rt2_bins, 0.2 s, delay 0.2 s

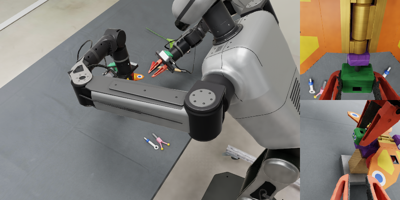R 334 -92 152, 38 85 -36, 90 -25 36, 17. L 381 6 138, -19 -5 -98, -6 -100 6, 28. Camera -115 694 983, 34 -58 -74, -86 -50 0

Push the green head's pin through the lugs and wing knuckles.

0 128 128 128 128 128 128 211 130 128 128 128 128 128 255
